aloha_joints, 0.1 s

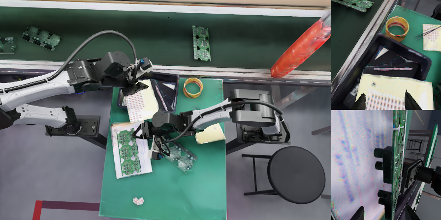R joints 91 120 63 24 -9 -96, -33 126 36, -17 82 -54, -10 53 84, 47. L joints -64 68 55 -34 2 0, 144 106 186, 27 -62 -73, -91 -42 2, 44. Camera -198 13 962, 29 1 -96, 4 -100 0
[-1.118, 1.188, 0.957, -0.602, 0.035, 0.008, 0.48, 1.587, 2.100, 1.094, 0.416, -0.151, -1.671, 0.51]

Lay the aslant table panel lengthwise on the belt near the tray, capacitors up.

[-1.211, 1.204, 0.955, -0.620, -0.063, -0.095, 0.48, 1.574, 1.911, 0.990, 0.405, -0.153, -1.664, 0.52]
